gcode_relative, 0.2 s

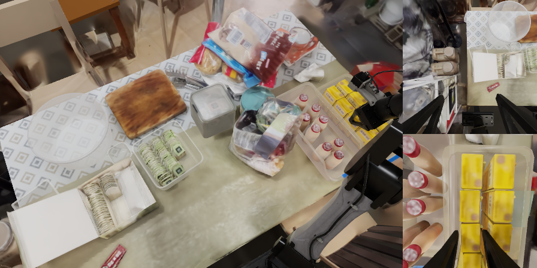R 218 -658 90, 35 -1 -94, 3 -100 2, 43. L 280 291 306, 47 1 -88, 1 -100 -1, 92. Camera 76 -56 828, 38 -21 -90, -48 -88 0

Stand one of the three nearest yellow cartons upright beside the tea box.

T1 G91 G1 X-0.3 Y0.9 Z-4.9 A0.3 B0.2 C0.0 S42.7
